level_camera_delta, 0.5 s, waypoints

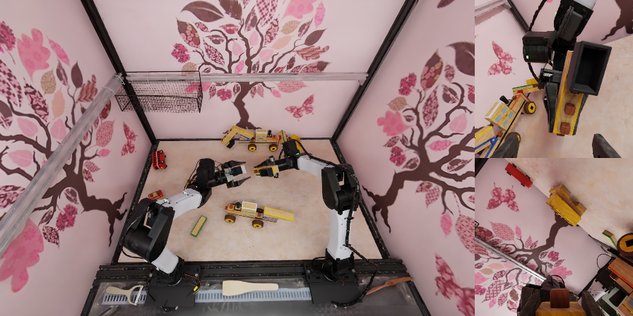R 98 751 537, -95 29 -7, 25 65 -72, 31. L 32 669 479, 89 15 43, 30 50 -81, 59. Camera 887, 0 77 63, 100 0 0

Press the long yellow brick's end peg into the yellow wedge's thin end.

R589462481582502498487 L577526426456510552501
